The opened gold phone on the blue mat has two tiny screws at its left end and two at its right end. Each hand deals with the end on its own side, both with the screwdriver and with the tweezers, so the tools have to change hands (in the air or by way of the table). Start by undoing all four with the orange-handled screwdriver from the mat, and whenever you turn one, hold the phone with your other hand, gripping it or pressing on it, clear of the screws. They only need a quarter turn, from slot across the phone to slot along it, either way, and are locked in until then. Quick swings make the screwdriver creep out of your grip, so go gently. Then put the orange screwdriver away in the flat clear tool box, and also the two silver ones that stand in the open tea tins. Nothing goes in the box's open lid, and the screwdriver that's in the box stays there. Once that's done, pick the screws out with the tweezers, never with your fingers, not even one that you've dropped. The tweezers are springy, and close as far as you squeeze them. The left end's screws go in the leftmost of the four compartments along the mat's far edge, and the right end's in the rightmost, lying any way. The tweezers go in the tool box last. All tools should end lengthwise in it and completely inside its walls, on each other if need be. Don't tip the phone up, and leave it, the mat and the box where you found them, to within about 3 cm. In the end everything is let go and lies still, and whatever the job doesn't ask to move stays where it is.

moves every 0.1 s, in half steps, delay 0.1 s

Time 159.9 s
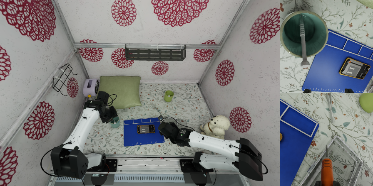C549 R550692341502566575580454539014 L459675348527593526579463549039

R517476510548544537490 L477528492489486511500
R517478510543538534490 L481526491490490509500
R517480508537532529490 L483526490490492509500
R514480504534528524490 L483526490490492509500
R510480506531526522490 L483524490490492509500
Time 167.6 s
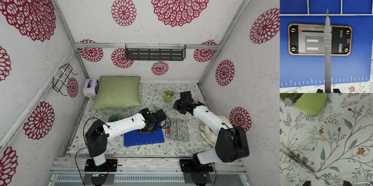C549 R572686377488583554582539459036 L519686334506596528599492507013

R497486528484508531500 L591500520526506497490
R497486526484508531500 L591498520526506497490
R496486524486506531500 L591498520524506497490
R496488524486506531500 L590498518524506497490
R496488522485506529500 L590500518525508499490
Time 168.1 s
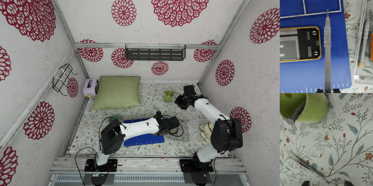C549 R575684384480585548573546450037 L536692333506593536600495497013

R495488520487506527500 L586500518525508499490
R493488510489504522500 L559492517520504498490
R490490503493504519500 L549488518518504499490
R490492501494502516500 L543484519518504499490
R491492505494502514500 L547486520518504499490
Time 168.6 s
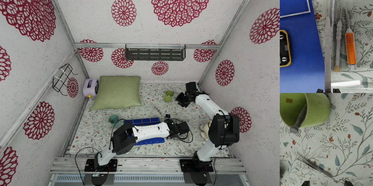C549 R576683388473586544567550445037 L549696333507590542599497491013

R494490508495502512500 L539492514515504500490
R495490505497502511500 L530492512513504503490
R495490504497502511500 L523488514513502501490
R494492502496502509500 L519484516513502501490
R494492502498502509500 L518484514513502501490
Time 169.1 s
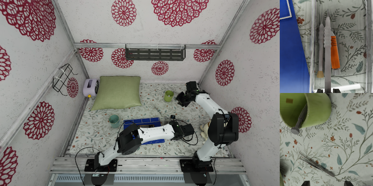C549 R576683389471586543565551443037 L556698333508589545599498487013

R494492502498500509500 L520486513513502501490
R494492500498500509500 L522486513511502501490
R494494502500500506500 L516486512511502501490
R496496501 L510484514510500499490
L504482513510498499490
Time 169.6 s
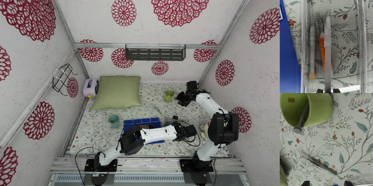C549 R575682389469585543563552443037 L559698332508588547599499484013

L504482513510498499490
L504482513508498500490
L504482513508498500490
L504486513508498498490
L500492508
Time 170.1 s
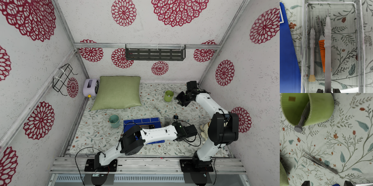C549 R575682389468585542563553443037 L560697333508587549599499484014

L500496506
hold
hold
hold
hold
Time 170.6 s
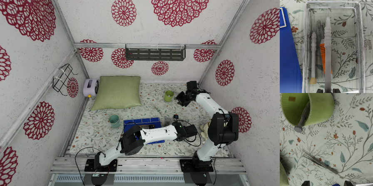C549 R575682389468585542563553443037 L560696334508586551599500485014

L502506501
L504512501
L506526500498498501490
L508542500498496501490
L510556499
L512560499498494501490
L510550497499494498490
L507542496499494498490
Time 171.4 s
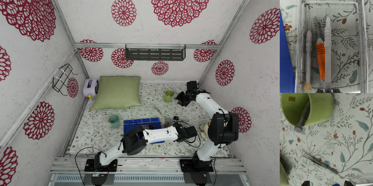C549 R575682389468585542563553443037 L561703335507586551599501485014

L505528495
L503518495
L499516496500496500516
L497516497500496500516
L497516497498496501513
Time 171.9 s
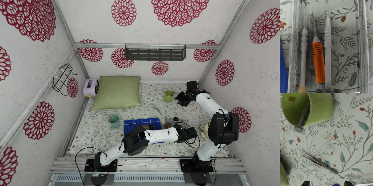C549 R575682389468585542563553443037 L562705335507586551599500486021

L496516495
L496516495
L496512495
R498488501 L496498495
R498478501 L498480494
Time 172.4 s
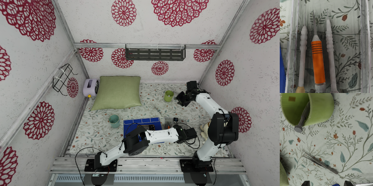C549 R575682389468585542563553443037 L562707334507586551599499488028

R500454500 L495452489
R499438496 L493424483
R502442501491500505500 L477408477
R505456505486500508500 L457400473501498498500
R506486498482500509500 L454414476
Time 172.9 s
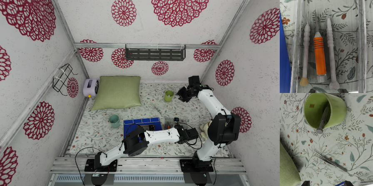C549 R575670393468582546562556445037 L561702332505586550599501488028

R504514501477498515500 L438424478
R502528508475496522500 L426442479501496496500
R504526522476494525500 L415456478
R503530526478494527500 L424460480504496491500
R496528524478492527500 L431466482504496486500
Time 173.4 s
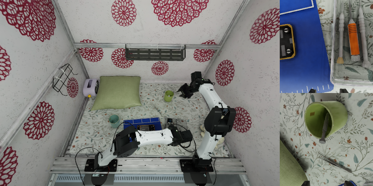C549 R579672400461583539555555438037 L546697327500587549599506490028

R492528523481490528500 L429474483504496486500
R489520511484490523500 L452472491504496484500
R487522504484492519500 L454474492504498484500
R483520499486492516500 L450478491504498484500
R479520506490492515500 L430486488503498489500
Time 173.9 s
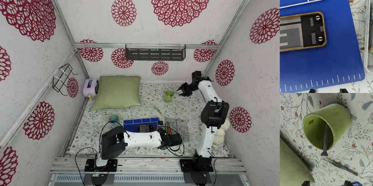C549 R581677407451581532549556433037 L531698323500587550600505492028

R482520503490492515500 L448482492503498489500
R482518497491494511500 L459480493504498486500
R485512492494494508500 L465482495504498486500
R485506490496496507500 L460484492503498489500
R485506490496496507500 L467482495504498491500
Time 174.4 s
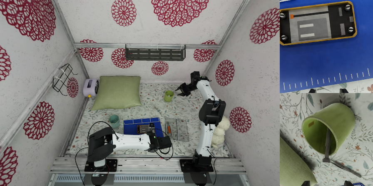C549 R580681409447580529547556432037 L518700320500587550600504494028

R483508492495496505500 L476480496504498491500
R485510492495496505500 L483480499504500491500
R485510492495496505500 L485480498504500491500
R485510492495496505500 L487480499504500491500
R485510492495496505500 L487480499504500493500
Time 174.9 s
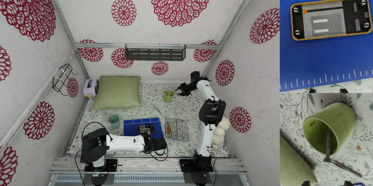C549 R580680409447580529547556432037 L512701319500587550600503495028

R485510490495496505500 L487482499502500493500
R489510491495496505500 L485482498502500493500
R493510491495498504500 L489480499502500493500
R494508493 L496480499502500493500
R496506495 L501480502502500493500
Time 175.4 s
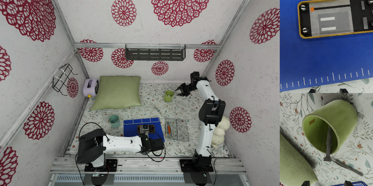C549 R579681409445579528546557432037 L510701318500586550600502495028

R498504494 L501480502502500493500
L501480502502500493500
L501480502502500493500
L501482502
L499490502
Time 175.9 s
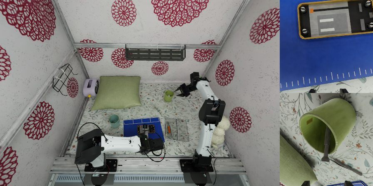C549 R578682408444579527546556431037 L510700318503586551600500495028

hold
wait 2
R494502502
R490508503
R481518507498502499500
R475526513498504499500
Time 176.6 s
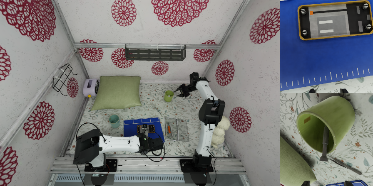C549 R577683408444579525547555431037 L510699319504586551600499495028

R469534521498508499500
R465548524496510499500
R470552527494512500500
R475548530496512499500
R485534527499512496500
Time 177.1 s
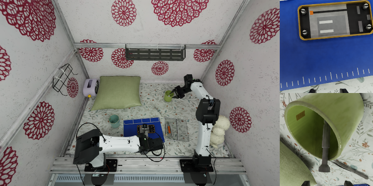C549 R569690409443579522546553428037 L510699319504586551600499495028

R492524523501512496500
R500514521501510496500
R505508517501508498500
R509506516501508498500
R509502516503506497500
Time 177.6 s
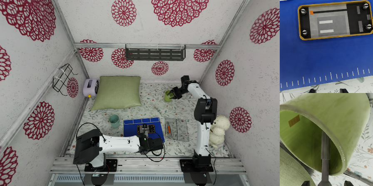C549 R567694410444580522544551426037 L510699319504586551600499495028

R508502514503506497463
R508502514503506497463
R508502512503506497484
R507502510501504498488
R507502509503502497488
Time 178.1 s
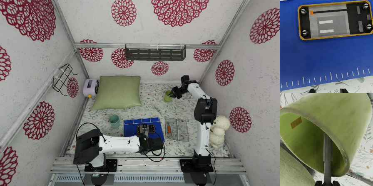C549 R566694411444579523542552425013 L510699319504586551600499495028

R507502509503502497488
R504490505
R503478503
R501446496
R502416491
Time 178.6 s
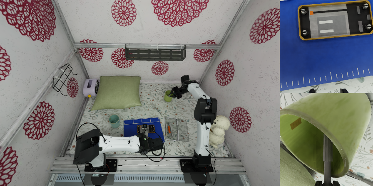C549 R567693411444580523542551425013 L510699319504586551600499495028

R497382482
R495362474
R492364463
R489372453498496501490
R489412437495494497490
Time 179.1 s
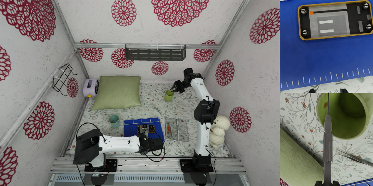C549 R568674412447580529542554427013 L510699319504586551600499495028

R489446424492492494490
R489488401492486486490
R488488389503482481490
R489474387514478477490
R490462399527476476490
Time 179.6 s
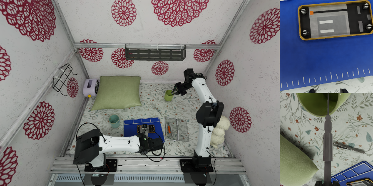C549 R567673398453586520549545425013 L510699319503586551600499495028

R493464421529476477490
R495478422527478476490
R494488421524478475490
R495492416522478475490
R497488414524478475490
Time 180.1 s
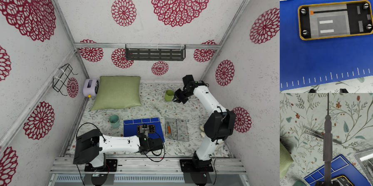C549 R566674380464590524565542437013 L510699319503586551600499495028

R499488415524478475490
R501492415522478475490
R501494415522478473490
R501498413522478473490
R501498415520480474490
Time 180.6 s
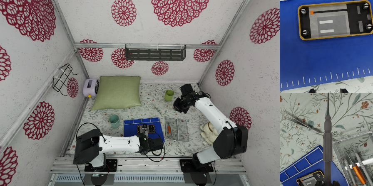C549 R565676363476593529579536450013 L510699319503586551600499495028

R503502414519480472490
R505506415519480472490
R507512419517482472490
R506524426519482472490
R506536434519484470490
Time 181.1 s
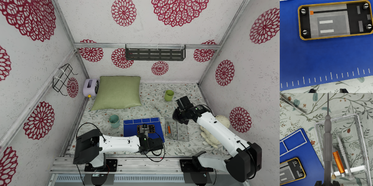C549 R563680346488593535590525466013 L510699319503586551600499495028

R507540444517488472490
R510536460516492477490
R510528476518496483490
R508524483515498487490
R506518486514498490490
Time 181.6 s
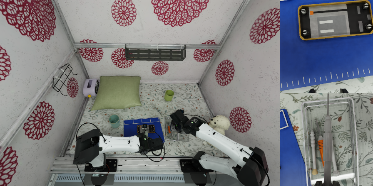C549 R563690336499591541597511478013 L510699319503586551600499495028

R505512488512500492490
R506508490511500495490
R506504490509500495490
R506504490507500496490
R505506488507500496490
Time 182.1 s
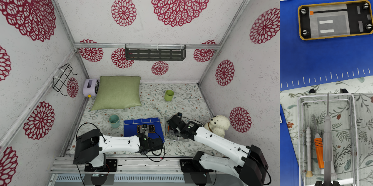C549 R562694334503589545598506481013 L510699319503586551600499495028

R507510488505500496490
R509508487505500496490
R510502491
R509496493
R509494493
